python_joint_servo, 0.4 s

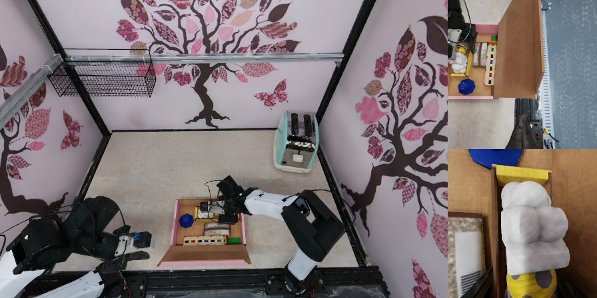R joints 41 95 48 -19 -10 -49, 250 -56 24, 20 39 -90, 98 -1 21, 61. L joints -47 42 65 -83 26 35, 34 151 244, -1 -64 -77, -100 0 2, 0. Camera -143 -54 879, 65 -2 -76, -3 -100 0
right.servo_j([0.715, 1.650, 0.832, -0.338, -0.173, -0.862])
right.gripper.move(0.061)
left.servo_j([-0.828, 0.726, 1.132, -1.442, 0.456, 0.603])
left.gripper.move(0.000)

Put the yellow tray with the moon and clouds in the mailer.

right.servo_j([0.716, 1.615, 0.859, -0.406, -0.173, -0.861])
left.servo_j([-1.559, 0.747, 1.156, -1.359, 0.033, -0.010])
